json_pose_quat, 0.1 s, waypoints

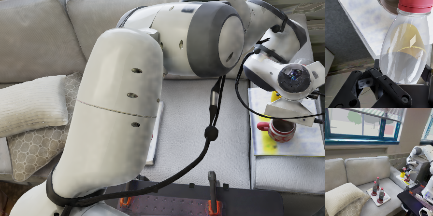R 562 -376 221, 46 -17 -87, 34 94 0, 66. Camera 0 -212 1069, 48 30 -82, 15 -95 -26
{"arm": {"position": [0.562, -0.376, 0.221], "rotation": [0.248, 0.169, 0.953, -0.043], "gripper": 0.066}}

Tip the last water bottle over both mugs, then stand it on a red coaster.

{"arm": {"position": [0.563, -0.375, 0.224], "rotation": [0.250, 0.167, 0.953, -0.044], "gripper": 0.026}}
